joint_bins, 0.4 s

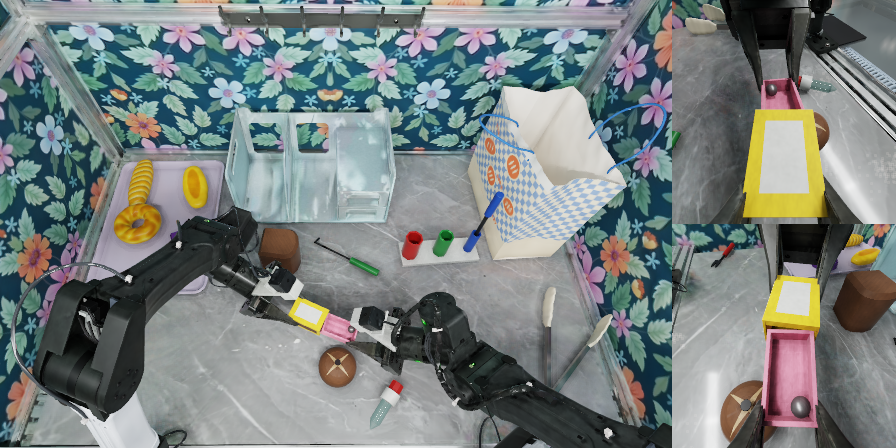R joints 34 69 23 14 -34 -21, 214 -50 115, 27 85 -46, 96 -28 3, 36. L joints -20 107 75 -62 63 97, 255 61 129, -36 -80 -48, -91 41 -1, 43. Camera -5 -2 853, 53 -1 -85, 0 -100 1

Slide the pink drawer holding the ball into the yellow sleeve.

144 117 136 103 156 139 67 128 128 128 128 128 128 88
